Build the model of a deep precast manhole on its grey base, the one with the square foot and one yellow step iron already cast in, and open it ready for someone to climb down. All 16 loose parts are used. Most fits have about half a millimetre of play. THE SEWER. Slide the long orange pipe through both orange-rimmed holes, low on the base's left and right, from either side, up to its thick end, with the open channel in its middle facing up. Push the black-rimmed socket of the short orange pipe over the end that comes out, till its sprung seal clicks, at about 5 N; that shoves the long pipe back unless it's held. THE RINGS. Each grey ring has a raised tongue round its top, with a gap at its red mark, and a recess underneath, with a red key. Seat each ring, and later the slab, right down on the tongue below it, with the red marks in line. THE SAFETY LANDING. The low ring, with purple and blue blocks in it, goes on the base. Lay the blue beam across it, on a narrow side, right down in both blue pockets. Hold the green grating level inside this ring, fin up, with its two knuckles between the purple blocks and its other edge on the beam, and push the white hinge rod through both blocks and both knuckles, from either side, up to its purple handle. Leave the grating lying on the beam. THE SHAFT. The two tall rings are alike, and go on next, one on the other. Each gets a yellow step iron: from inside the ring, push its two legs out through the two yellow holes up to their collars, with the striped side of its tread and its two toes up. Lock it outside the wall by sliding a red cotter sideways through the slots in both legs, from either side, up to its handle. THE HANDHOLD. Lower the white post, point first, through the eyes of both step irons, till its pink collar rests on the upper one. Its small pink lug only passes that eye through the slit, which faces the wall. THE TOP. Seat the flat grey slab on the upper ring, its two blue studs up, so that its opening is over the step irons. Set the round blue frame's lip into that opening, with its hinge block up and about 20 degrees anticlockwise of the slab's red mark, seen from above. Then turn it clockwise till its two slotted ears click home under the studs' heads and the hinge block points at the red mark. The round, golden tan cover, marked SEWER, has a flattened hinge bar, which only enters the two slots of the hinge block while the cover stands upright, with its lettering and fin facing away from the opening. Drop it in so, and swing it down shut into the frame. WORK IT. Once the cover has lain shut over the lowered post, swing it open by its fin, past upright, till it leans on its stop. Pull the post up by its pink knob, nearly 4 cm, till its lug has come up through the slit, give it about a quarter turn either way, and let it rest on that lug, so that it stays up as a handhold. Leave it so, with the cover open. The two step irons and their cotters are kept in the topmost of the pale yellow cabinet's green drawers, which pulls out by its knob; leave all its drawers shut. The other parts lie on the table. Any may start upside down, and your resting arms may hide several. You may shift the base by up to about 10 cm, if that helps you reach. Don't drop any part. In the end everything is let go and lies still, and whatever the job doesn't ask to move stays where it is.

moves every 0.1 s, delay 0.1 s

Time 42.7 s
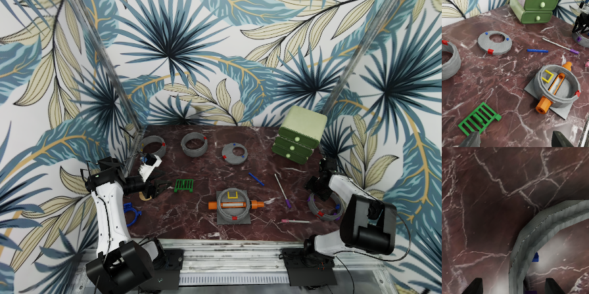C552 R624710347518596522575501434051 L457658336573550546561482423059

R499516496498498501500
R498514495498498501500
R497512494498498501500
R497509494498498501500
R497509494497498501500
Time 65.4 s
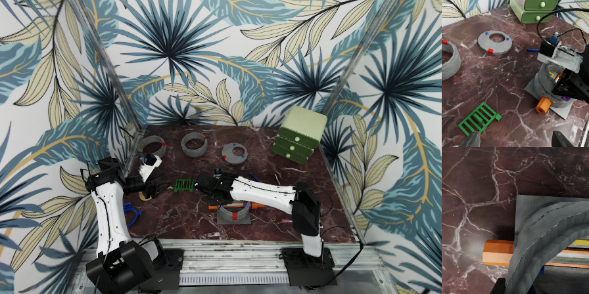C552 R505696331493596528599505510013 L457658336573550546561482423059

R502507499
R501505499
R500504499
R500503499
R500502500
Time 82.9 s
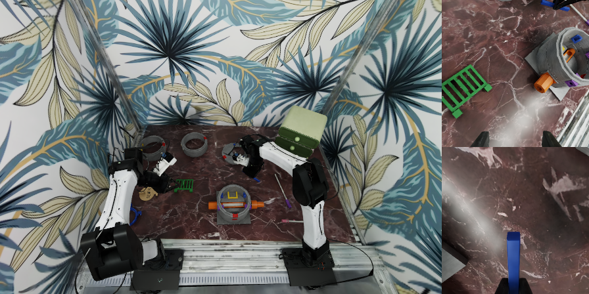C552 R544705366499600500558501582007 L461677340560577521571461442043

R457444442501461499493 L487552537482462534500
R458458437501459498493 L488545540490460534500
R469476443501463498493 L489538541499462531500
R477488453501469499493 L491535540504464528500
R490494471501480500493 L491527534507471521500
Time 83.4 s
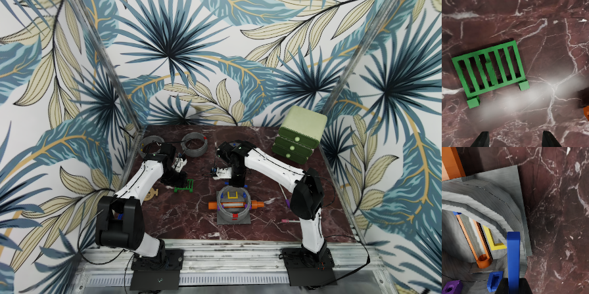C552 R524692344500600499511502599007 L463698350520597512596483479043

R496496483502487500493 L491522527508478515500
R497492494504493502493 L490514519507485510500
R497489497504496503493 L491508513505491507500
R498486498504498503493 L493505509503494505500
R498485499504498503493 L494504506502497504500
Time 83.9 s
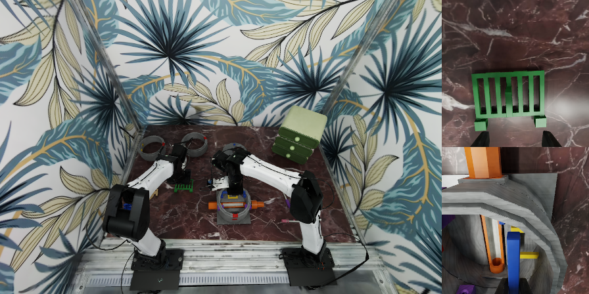C552 R523695338502600497498503600007 L463704356504598519600496498043

R499485499504498503493 L495504505502498504500
R499485498504498503493 L495504504501498504500
R499487498503499502493 L495504504501498504500
R499492499 L496503502501499503500
L498502501
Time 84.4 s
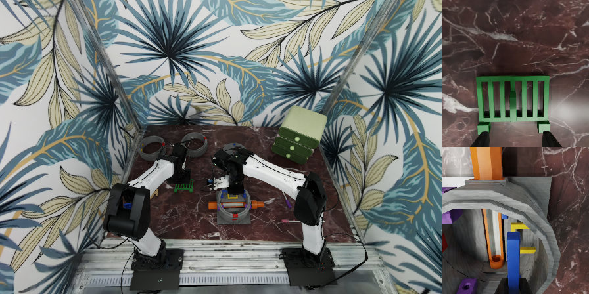C552 R522691338499600500496500600007 L462705357502598521600498501043

hold
hold
hold
hold
hold
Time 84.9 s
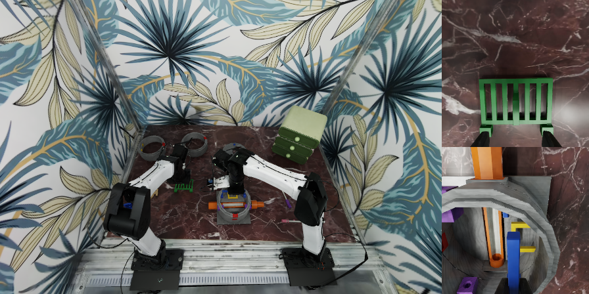C552 R522691338500600500496500600007 L461705358500598521600500501043

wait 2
R500502500
R500503500
R500505500
R500508499
R500510498
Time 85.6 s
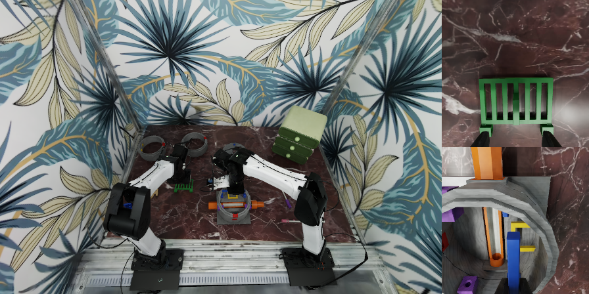C552 R522690338500600500496500600007 L461705358500598521600500501043

R500512498
R500511498
R500508498
R499506499
R500506498
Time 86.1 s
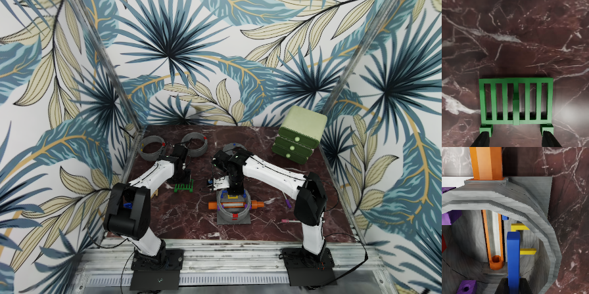C552 R522692338500600500496500600007 L461705358500598521600500501043

R500506498
R500506498
R500505498
R500503499
hold
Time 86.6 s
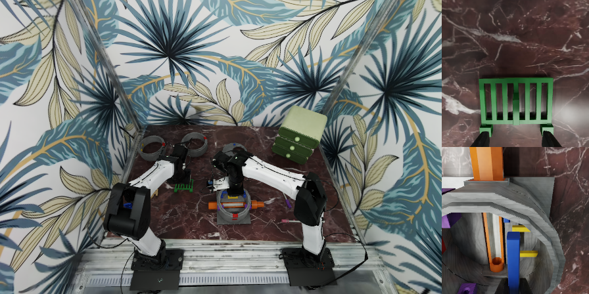C552 R522693338500600500496500600007 L461705358500598521600500501043

hold
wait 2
R501502500
R500504500
R500504500
R500504500
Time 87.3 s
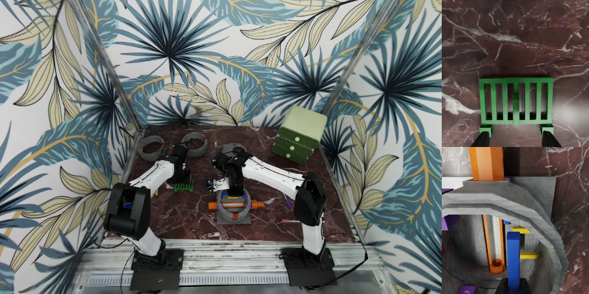C552 R522694337500600500496500600007 L461705358500598521600500501043

R500506501
R500507502
R499505502
R499506503
R499508503
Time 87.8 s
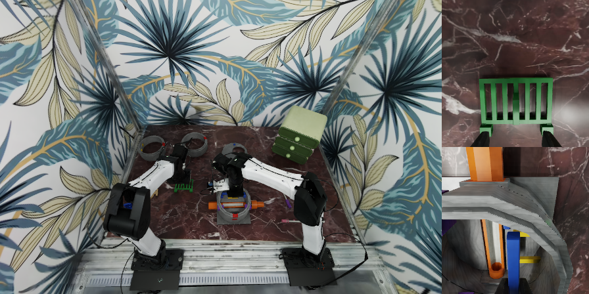C552 R522696337500600500496500600007 L461705358500598521600500501043

R500508502
R500507502
R500505502
R500506502
R500508502
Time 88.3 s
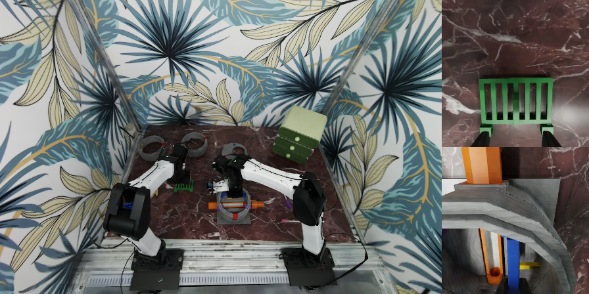C552 R522698338500600500496500600007 L461705358500598521600500501043

R501507502
R501509502
R500511501
R500510501
R500509501
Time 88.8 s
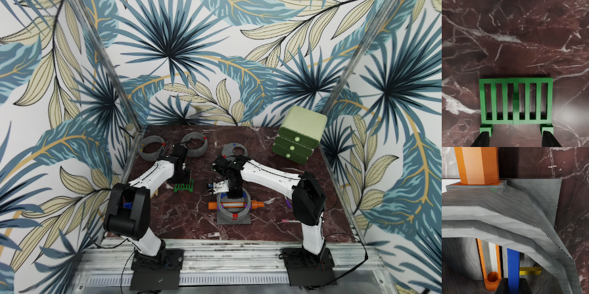C552 R522701338500600501496499600007 L461705358500598521600500501043

R500509501
R500507501
R500505501
R500504501
R500504501
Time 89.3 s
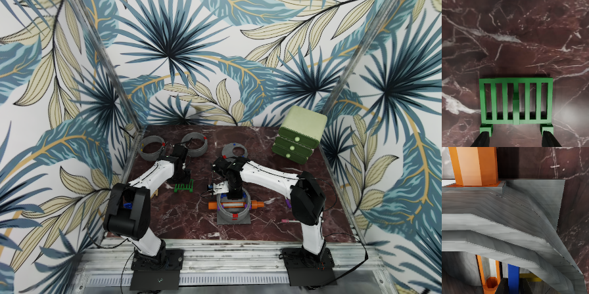C552 R522703338500600501496499600007 L461705357500598521600500501043

R500503501
R500503501
R500503500
R500503500
R500503500
R500503501
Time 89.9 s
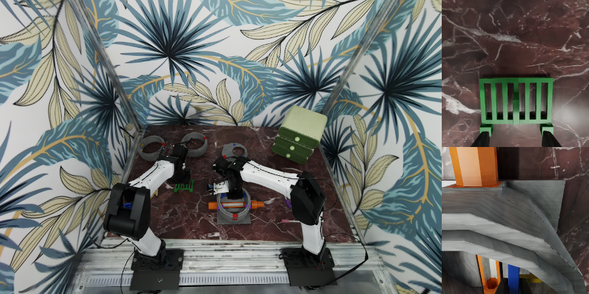C552 R522703338499600500497500600007 L461705357500598521600500501043

R500503500500500500515
R500503500500500500515
R500502500500500500512
R500496500
R500491501
R500491501
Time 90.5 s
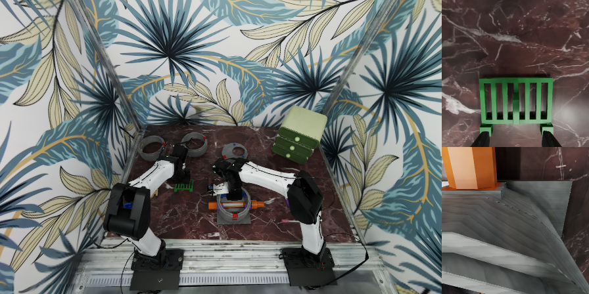C552 R522706338500600499497501600021 L461705357500598521600500501043

R500492501
R500492501
R500492501
R500492500
R499493500
R499495501
R499498501
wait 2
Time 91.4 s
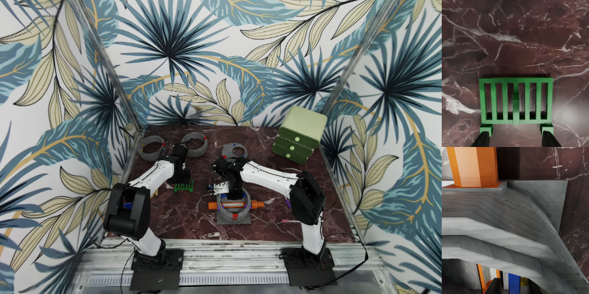C552 R522704338499600500497500600021 L461705357500598521600500501043

hold
R500496500 L499498498505500501500
R500493500 L499495496509499501500
R500485500 L499494495517499501500
R500478500 L500493501523499500500
R507467501499501502500 L500497507522499500500
R514458502498503503500 L501500515519498500500
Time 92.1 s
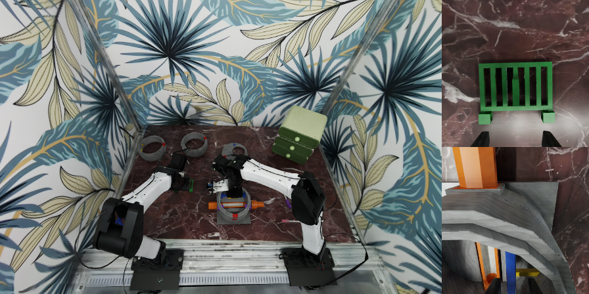C552 R521699339498600501497499600021 L461706351500595532600500499043

R528447501496505507500 L501499520514498500500
R539439502495507510500 L500498518510498500500
R550436497494509513500 L500495516508498500500
R553434491494509515500 L499496512506498500500
R556444485493510518500 L498498509504498501500
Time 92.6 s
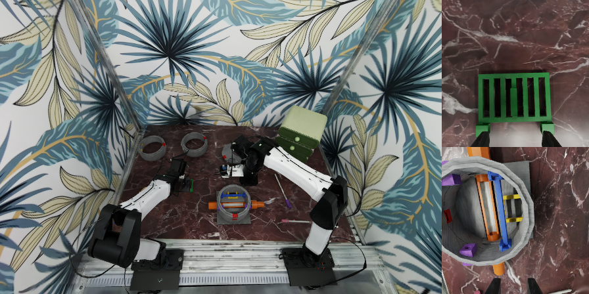C552 R535675342485599501508501600021 L462706353501590543600499499043

R556454483492511521500 L498499507503498501500
R558474485491514526500 L498499506502498501500
R558491487490517531500 L499500504
R553503490494519536500 L500501502
R546503494501520541500
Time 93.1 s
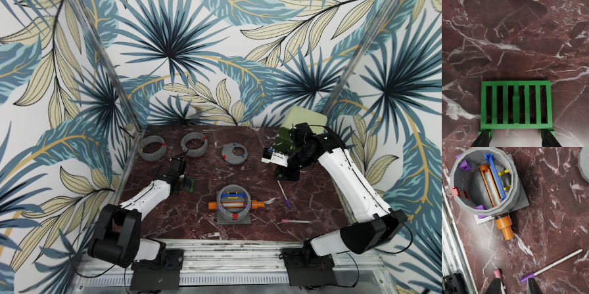C552 R564659340456590505534511593021 L461705355499589546600500501043

R538498497512521542500
R535492500521522540500
R523490503523517531500
R513489504522511524500
R501491506516503516500
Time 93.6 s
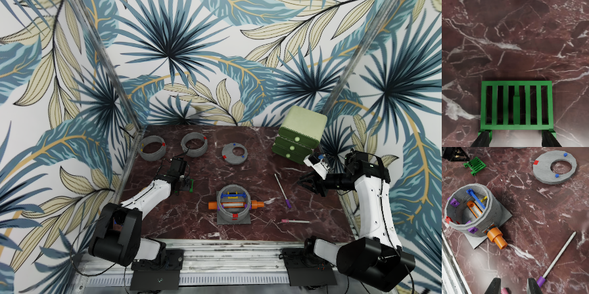C552 R586660336431563537560520577021 L461706355499589545600500501043

R498495506510500511500
R497498505506498507500
R497501504503499505500
R497503503501499505500
R497504502500499504500
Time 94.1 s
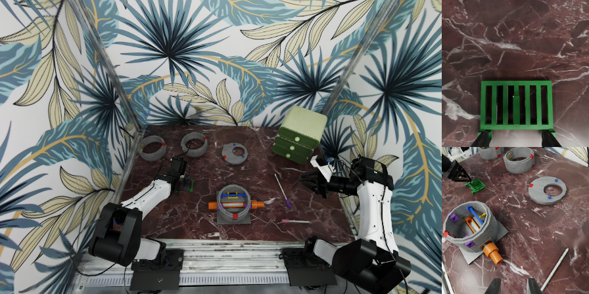C552 R586657337427552545560516579021 L461706355499589545600501501043

R497504502500499504500
R498503501499499503500
R499502502
R500502501
hold
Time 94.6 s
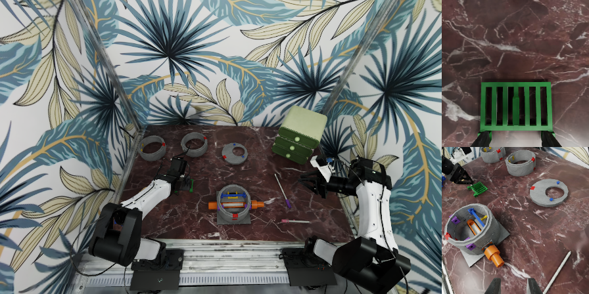C552 R586658338426550544559518579021 L461706356499589546600500501043

hold
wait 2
L499508504
L499514508
L499516510
L500514510
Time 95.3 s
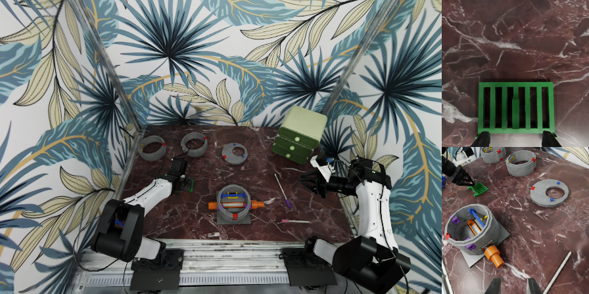C552 R586658338425550544559518579021 L461709356499590544600501501043

L500511510503500499500
L499510509503500499500
L498511507
L497511505
L497511503
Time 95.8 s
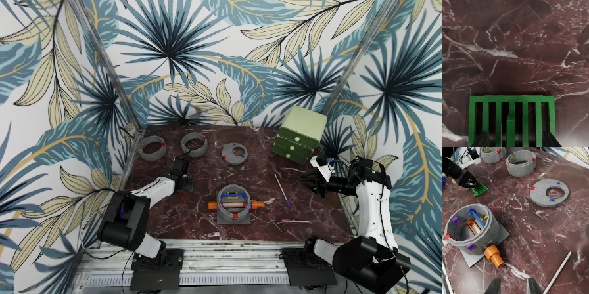C552 R586658338425550544559518579021 L462712360499589545600500501043

L496511502
L496511501
L496510500
L496508498
L496506497
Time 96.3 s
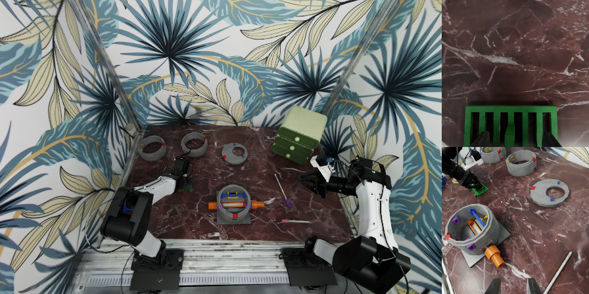C552 R585658338425550544559518579021 L462714361499589546600500502043

L496506496
L496506496
L496506496
L497505496
L499503498
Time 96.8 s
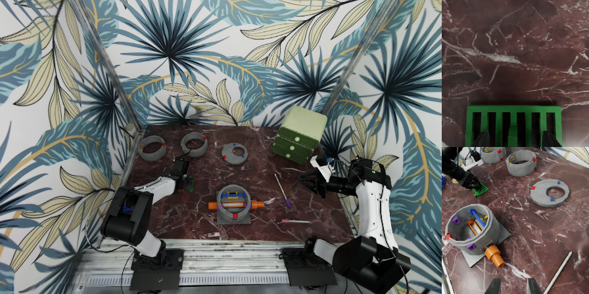C552 R585658338425550544559518579021 L461715361499589546600501502043

hold
hold
hold
hold
hold
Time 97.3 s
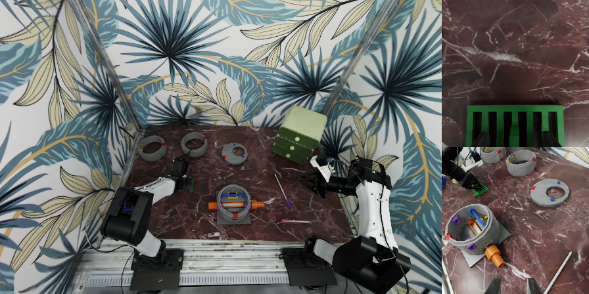C552 R585658338425550544559518579021 L461716361499589546600501501043

L499501499500500500460
L499500499500500500460
L500500500500500500479
L500500500500500500494
L500500500500500500494
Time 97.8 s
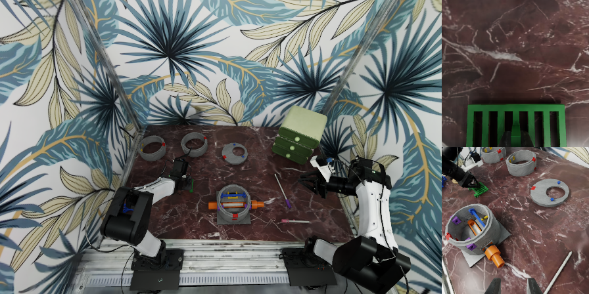C552 R585658338425550544559518579021 L461716361499589546600500501007

L500500500500500500494
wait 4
R498510496497502497529 L502493500
R497521492493503494529 L504487501
R496543484486507487515 L515470503
R498558481482512481500 L525454505499499499494
R508572481481521476500 L541438506
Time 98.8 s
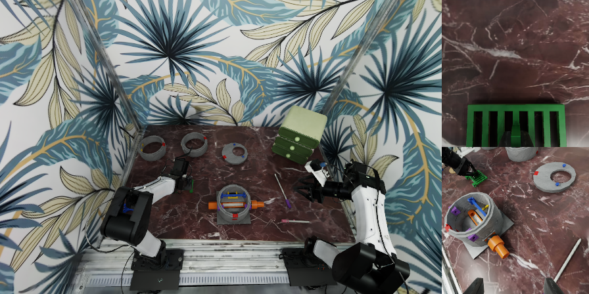C552 R583667333429558540561523576049 L463714360499590544600501500007

R519577486483530472500 L548433503501497498494
R530572498490538473500 L553434490499495498494
R536563508497542474500 L553437480498494499494
R538549521504542480500 L551447471497493500494
R536538528509540484500 L548457466498492501494
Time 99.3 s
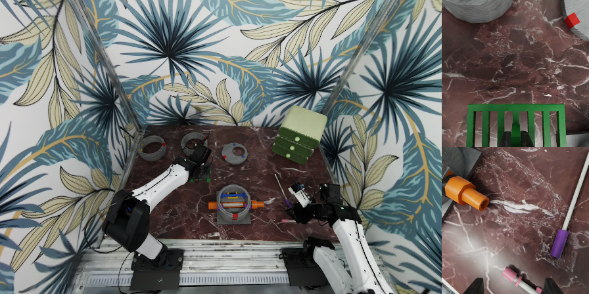C552 R585699321463584539585515550049 L488688362506588547600495496007

R528521532512531489500 L546479461498491502494
R520507532513522493500 L547494458498491503494
R513494531514514496500 L549507454500491502494
R508491525512509498500 L551510454503491500494
R505491519509505499500 L541511461505491498494
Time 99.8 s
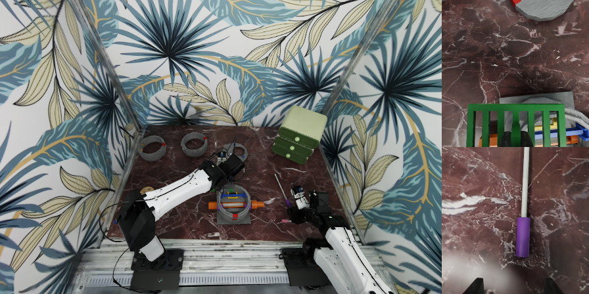C552 R593710326485586549597503525049 L513683345507589545600495496007

R503491515507504499500 L532510470507491497494
R502492513507503499500 L519506485507491497494
R502492513506503500500 L510507493506492498494
R501492511506502500500 L502506499505493499494
R501494508504501500500 L499504501504495500494
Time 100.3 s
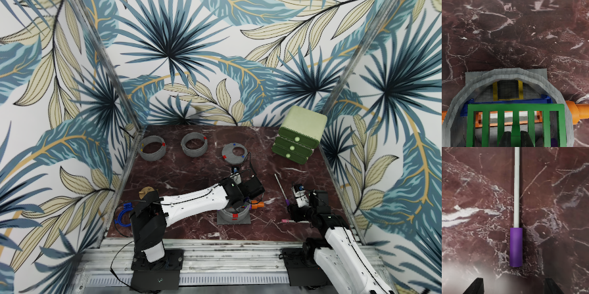C552 R593709328487584553598501522049 L525688333508588547600492499007

R501496504 L499500501504497501494
R500498502 L499498502504498501494
L498499501503498502494
L498499500503498502494
L498499500502498502494
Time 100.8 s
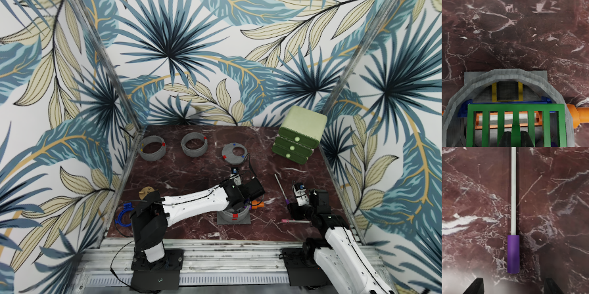C552 R593708330488583555598500521049 L525689334507587549600491502007

L498500500
L497500501
hold
hold
hold
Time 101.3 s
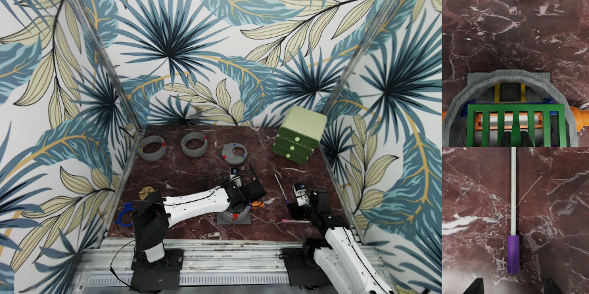C552 R593708330488583555598500521049 L524689334505586551600493503007

hold
L501498500
L502498500
L502498500
L502498501
L502498501
L502499500
hold
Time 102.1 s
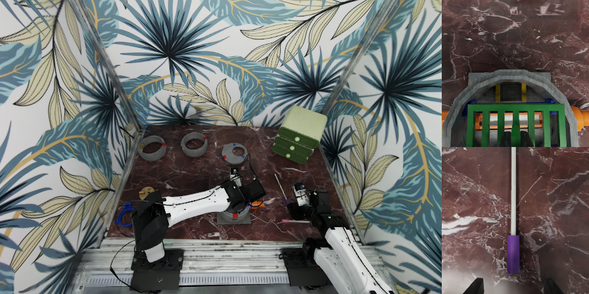C552 R593708330488582555598500521049 L524689334505586551600493503007

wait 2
L500503500
L500505500
L500508501500499499494
L499511502
L498511501
L496510500
L497508499
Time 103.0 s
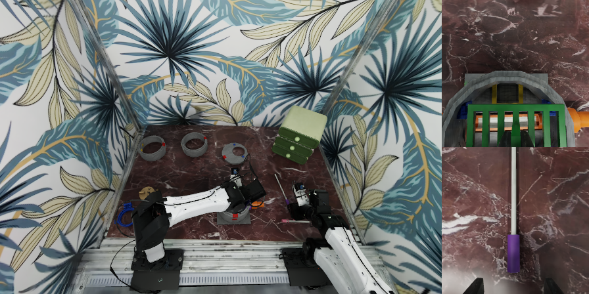C552 R593708330488583555598501521049 L525689334506586551600491503007

L496508499
L496508499
L496508499
L497506499
L499503500
